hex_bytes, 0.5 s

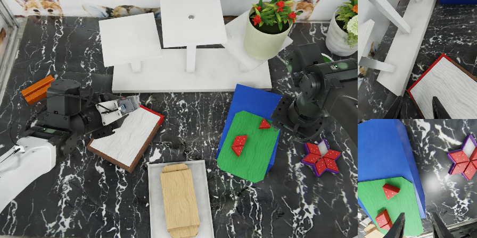R 241 700 311, -4 100 5, 84 6 -54, 37. L -150 728 392, 54 59 60, 33 51 -80, 39. Camera 836, -1 90 44, 100 1 0

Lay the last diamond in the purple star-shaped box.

6AC5C77C97F680B6C1949800800800800800800907
